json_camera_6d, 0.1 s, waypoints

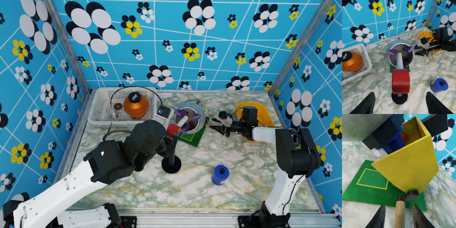R 213 48 972, -84 -10 53, 35 -85 39, 39. L -14 57 627, 40 -29 87, 88 37 -28, 74. Camera 876, 2 -62 -78
{"right": {"position": [0.213, 0.048, 0.972], "rotation": [-0.415, -0.515, -0.750, 0.352, -0.851, 0.390], "gripper": 0.039}, "left": {"position": [-0.014, 0.057, 0.627], "rotation": [0.243, -0.881, -0.405, 0.883, 0.375, -0.284], "gripper": 0.074}}

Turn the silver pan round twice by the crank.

{"right": {"position": [0.237, 0.047, 0.965], "rotation": [-0.457, -0.575, -0.679, 0.393, -0.815, 0.426], "gripper": 0.040}, "left": {"position": [-0.014, 0.057, 0.627], "rotation": [0.252, -0.884, -0.394, 0.885, 0.375, -0.276], "gripper": 0.075}}
